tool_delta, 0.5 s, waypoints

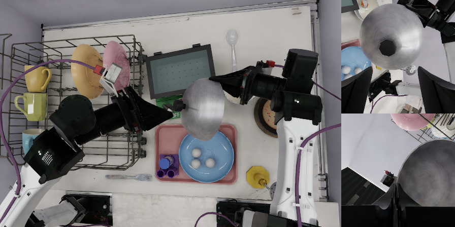R 4 580 132, -89 28 35, -13 58 -80, 3. L -130 533 46, 77 48 42, 56 -83 -8, 71. Camera 876, -19 98 8, 98 19 0

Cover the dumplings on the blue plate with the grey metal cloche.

R495501499499496504497 L500498500501500500501
